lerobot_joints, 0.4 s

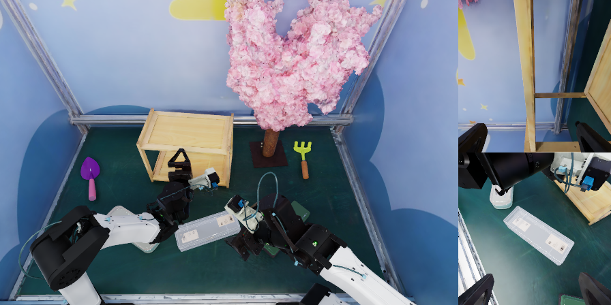R joints 43 51 48 -40 -9 -9, 182 -94 203, 42 62 -67, 83 -56 0, 91. L joints -44 101 46 55 -47 90, 405 78 207, 100 4 1, 1 0 -100, 92. Camera -112 -62 890, 63 -1 -78, -1 -100 1
{"right_j1.pos": 43.3, "right_j2.pos": 50.7, "right_j3.pos": 47.9, "right_j4.pos": -39.6, "right_j5.pos": -9.3, "right_j6.pos": -8.6, "right_grip.pos": 99, "left_j1.pos": -44.5, "left_j2.pos": 101.3, "left_j3.pos": 46.2, "left_j4.pos": 54.8, "left_j5.pos": -46.7, "left_j6.pos": 90.0, "left_grip.pos": 100}

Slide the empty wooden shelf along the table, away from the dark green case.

{"right_j1.pos": 43.3, "right_j2.pos": 50.7, "right_j3.pos": 47.9, "right_j4.pos": -39.6, "right_j5.pos": -9.3, "right_j6.pos": -8.6, "right_grip.pos": 100, "left_j1.pos": -41.4, "left_j2.pos": 104.1, "left_j3.pos": 50.8, "left_j4.pos": 52.5, "left_j5.pos": -43.4, "left_j6.pos": 89.8, "left_grip.pos": 37}
